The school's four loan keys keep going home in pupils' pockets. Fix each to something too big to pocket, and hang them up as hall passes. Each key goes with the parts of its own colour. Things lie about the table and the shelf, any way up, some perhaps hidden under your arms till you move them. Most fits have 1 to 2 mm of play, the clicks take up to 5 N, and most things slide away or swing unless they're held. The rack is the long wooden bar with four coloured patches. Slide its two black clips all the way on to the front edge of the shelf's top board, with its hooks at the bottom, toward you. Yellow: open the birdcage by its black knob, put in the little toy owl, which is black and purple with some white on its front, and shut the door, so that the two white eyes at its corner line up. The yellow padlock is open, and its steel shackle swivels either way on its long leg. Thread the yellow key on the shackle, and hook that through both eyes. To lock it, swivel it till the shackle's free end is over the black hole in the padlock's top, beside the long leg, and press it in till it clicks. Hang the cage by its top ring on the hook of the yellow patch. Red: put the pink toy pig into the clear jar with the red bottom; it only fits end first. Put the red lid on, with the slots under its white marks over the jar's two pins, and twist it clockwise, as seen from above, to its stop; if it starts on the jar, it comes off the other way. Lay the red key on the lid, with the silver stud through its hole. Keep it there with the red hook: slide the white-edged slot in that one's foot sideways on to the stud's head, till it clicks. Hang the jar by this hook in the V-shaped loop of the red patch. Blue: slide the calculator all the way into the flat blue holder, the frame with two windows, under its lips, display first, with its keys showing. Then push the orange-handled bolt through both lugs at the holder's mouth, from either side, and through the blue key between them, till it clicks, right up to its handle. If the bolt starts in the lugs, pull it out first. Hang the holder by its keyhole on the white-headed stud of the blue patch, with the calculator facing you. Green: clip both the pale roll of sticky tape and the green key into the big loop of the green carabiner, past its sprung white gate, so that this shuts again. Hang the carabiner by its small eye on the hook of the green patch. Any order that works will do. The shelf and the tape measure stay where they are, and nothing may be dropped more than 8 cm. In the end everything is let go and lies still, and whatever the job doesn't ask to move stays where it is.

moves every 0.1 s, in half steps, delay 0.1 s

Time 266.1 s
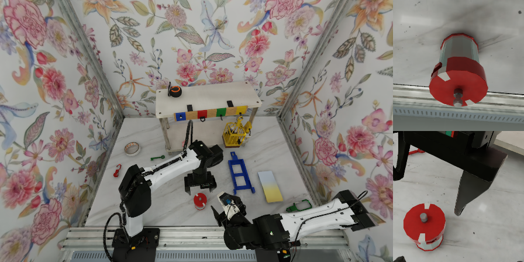C551 R521679305452545576581490557077 L502688314502596474599501513087

R521540516507480471500
R522538517508480474500
R517540514505480474500
R517544511505480474500
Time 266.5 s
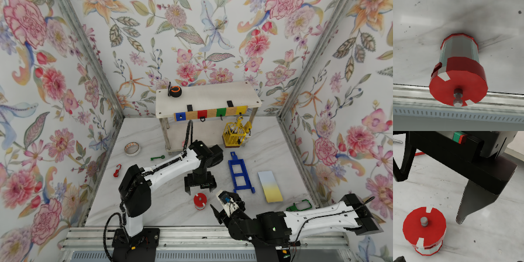C551 R520680307447543573576487564077 L502688314502596474599501513087

R516542506503484473500
R517540499502488475500
R518538495501492477500
R522540496501496477500
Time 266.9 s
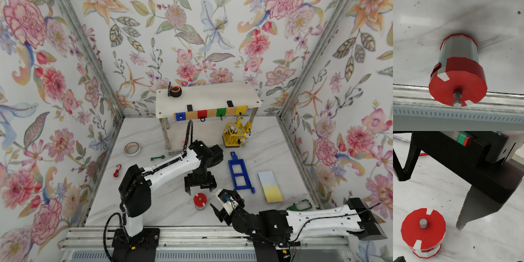C551 R520680308442542570571485569077 L502688314502597474599501513087

R526540498499500476500
R526540501499500476500
R526538501501502477500
R524536499500500478500
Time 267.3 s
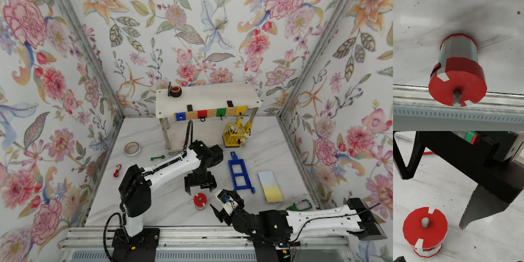C551 R520681308442543569570484569077 L502688314503597474599501513087

R522530500501500481500
R518520502500502486500
R512514501499502490500
R506506502
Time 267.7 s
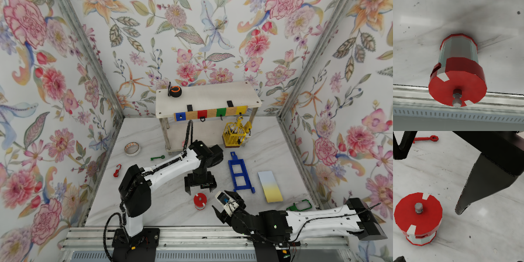C551 R522684308445547569569479569077 L502688314503597474599501513087

hold
R499496502
R497494501
R497492501
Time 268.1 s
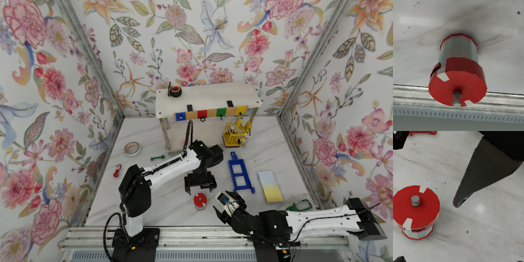C551 R523685308446549569568477569077 L502688314503597474599501513087

R497492501
R497494501
R497494501
R499492502
R499494502
R499494502
R497494501
R497494501
R497494501
